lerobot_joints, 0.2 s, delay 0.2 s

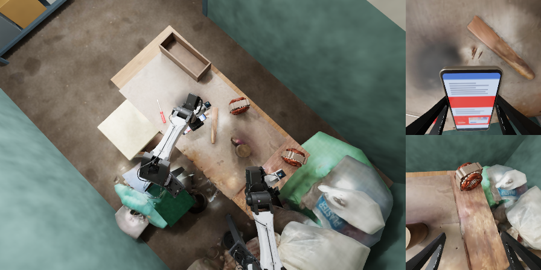R joints 49 120 110 -67 42 54, 379 -45 165, 61 -32 -72, -25 -95 20, 94. L joints 21 101 76 -54 6 31, 346 427 85, 21 -2 -98, -18 -98 -1, 77. Camera 234 259 1039, 8 8 -99, 70 -72 0
{"right_j1.pos": 49.1, "right_j2.pos": 120.3, "right_j3.pos": 110.2, "right_j4.pos": -67.4, "right_j5.pos": 42.3, "right_j6.pos": 54.4, "right_grip.pos": 99, "left_j1.pos": 21.5, "left_j2.pos": 101.4, "left_j3.pos": 76.0, "left_j4.pos": -53.8, "left_j5.pos": 5.7, "left_j6.pos": 31.1, "left_grip.pos": 81}

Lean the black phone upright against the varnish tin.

{"right_j1.pos": 48.5, "right_j2.pos": 117.9, "right_j3.pos": 111.3, "right_j4.pos": -67.0, "right_j5.pos": 43.3, "right_j6.pos": 53.9, "right_grip.pos": 100, "left_j1.pos": 13.8, "left_j2.pos": 84.8, "left_j3.pos": 62.0, "left_j4.pos": -38.2, "left_j5.pos": 8.8, "left_j6.pos": 19.7, "left_grip.pos": 38}
